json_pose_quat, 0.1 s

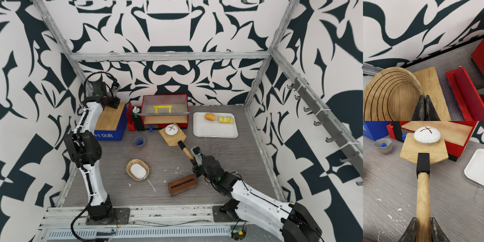R 234 -119 118, 71 48 -52, 56 -83 0, 19. L 602 351 208, 75 -2 -66, -27 -92 -28, 5. Camera -120 -47 884, 63 -1 -78, -2 -100 0
{"right": {"position": [0.234, -0.119, 0.118], "rotation": [0.143, -0.834, -0.253, -0.469], "gripper": 0.019}, "left": {"position": [0.602, 0.351, 0.208], "rotation": [0.071, -0.893, 0.185, -0.403], "gripper": 0.005}}

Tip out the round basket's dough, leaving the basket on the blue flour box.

{"right": {"position": [0.237, -0.119, 0.122], "rotation": [0.138, -0.831, -0.246, -0.480], "gripper": 0.000}, "left": {"rotation": [0.070, -0.894, 0.182, -0.404], "gripper": 0.000}}
